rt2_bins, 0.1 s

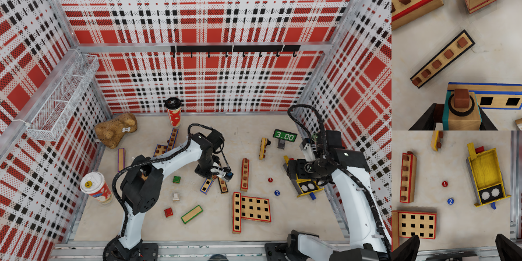R 231 -339 216, 33 -2 -94, -7 -100 0, 92. L 296 -8 98, 3 -23 -97, -84 52 -15, 42. Camera -122 57 899, 64 0 -77, -1 -100 -1

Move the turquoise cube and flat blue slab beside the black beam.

0 128 128 128 128 128 128 0 127 129 124 136 128 118 174
